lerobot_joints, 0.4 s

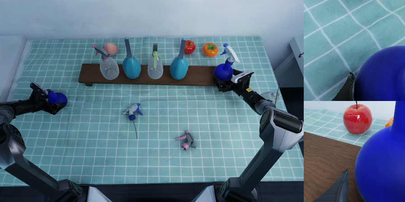R joints -27 131 -71 -67 -59 33, 523 -365 75, 86 44 -25, 45 -89 -4, 99. L joints 41 124 -78 -58 56 112, 420 453 39, 56 -42 -72, -60 -80 0, 85. Camera 22 -18 857, 43 1 -90, -1 -100 -2
{"right_j1.pos": -27.2, "right_j2.pos": 130.8, "right_j3.pos": -70.9, "right_j4.pos": -66.9, "right_j5.pos": -59.1, "right_j6.pos": 33.5, "right_grip.pos": 99, "left_j1.pos": 41.1, "left_j2.pos": 123.5, "left_j3.pos": -78.1, "left_j4.pos": -57.6, "left_j5.pos": 55.8, "left_j6.pos": 112.3, "left_grip.pos": 85}

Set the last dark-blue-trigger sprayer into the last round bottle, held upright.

{"right_j1.pos": -32.4, "right_j2.pos": 121.1, "right_j3.pos": -64.6, "right_j4.pos": -71.0, "right_j5.pos": -61.9, "right_j6.pos": 36.2, "right_grip.pos": 58, "left_j1.pos": 40.6, "left_j2.pos": 123.7, "left_j3.pos": -82.5, "left_j4.pos": -55.9, "left_j5.pos": 56.6, "left_j6.pos": 106.7, "left_grip.pos": 45}
